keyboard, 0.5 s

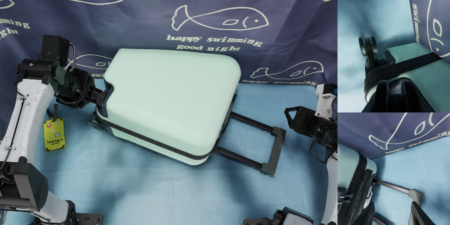R 361 878 375, -27 68 68, 89 45 -9, 53. L -229 862 434, 28 93 25, 35 -34 87, 43. Camera 1061, 0 92 40, 100 0 0

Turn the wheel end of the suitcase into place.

R> x1 L> r1 s17 q3 x25
